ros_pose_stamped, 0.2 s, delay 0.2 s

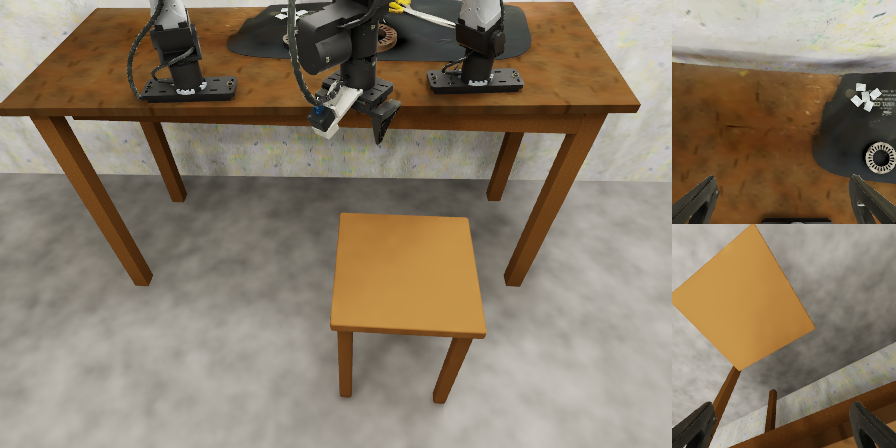R -228 -40 63, -1 1 -100, 62 79 0, 93. L 273 355 312, 46 -2 -89, 2 -100 3, 93. Camera -881 0 539, 67 0 -75, -2 -100 -2
right_pose: {position: {x: -0.2285, y: -0.0405, z: 0.0629}, orientation: {x: -0.325, y: -0.946, z: -0.002, w: 0.006}}
right_gripper: {position: 0.0926}
left_pose: {position: {x: 0.2734, y: 0.3548, z: 0.3124}, orientation: {x: 0.971, y: 0.011, z: 0.239, w: 0.011}}
left_gripper: {position: 0.0931}

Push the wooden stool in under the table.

right_pose: {position: {x: -0.2896, y: -0.0560, z: 0.0391}, orientation: {x: -0.249, y: -0.968, z: -0.002, w: 0.019}}
right_gripper: {position: 0.0930}
left_gripper: {position: 0.0932}
